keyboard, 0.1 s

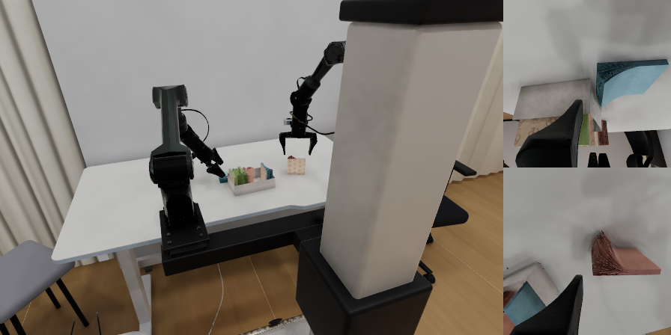R 180 530 1105, 0 100 1, 100 0 -6, 98. L -139 584 1066, 62 78 11, -15 -1 99, 99. Camera 638, -1 48 88, 100 2 0

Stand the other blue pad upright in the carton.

-
